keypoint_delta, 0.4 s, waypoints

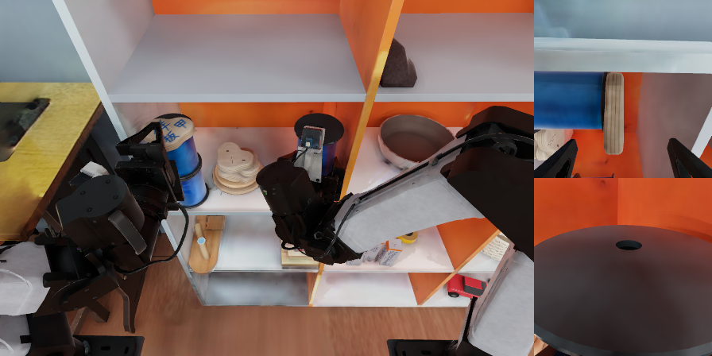R 90 438 425, 28 15 95, 96 -4 -28, 75. L -174 352 369, 1 -1 100, -2 -100 -1, 84. Camera 862, -1 76 65, 100 1 0

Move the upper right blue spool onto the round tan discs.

R491466468544499489465500509 L507504465510502502490510498
